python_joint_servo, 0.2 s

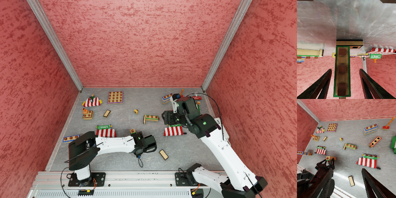R joints 29 63 77 -58 -1 19, 257 -155 293, 61 37 -70, 27 -93 -25, 68. L joints -68 105 65 -49 -50 93, 238 55 79, 72 27 -64, -34 94 1, 65. Camera -122 -36 893, 63 -1 -77, -1 -100 1
right.servo_j([0.508, 1.102, 1.341, -1.015, -0.020, 0.340])
right.gripper.move(0.068)
left.servo_j([-1.195, 1.830, 1.142, -0.854, -0.877, 1.617])
left.gripper.move(0.065)

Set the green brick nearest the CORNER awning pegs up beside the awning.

right.gripper.move(0.069)
left.servo_j([-1.180, 1.865, 1.124, -0.785, -0.877, 1.646])
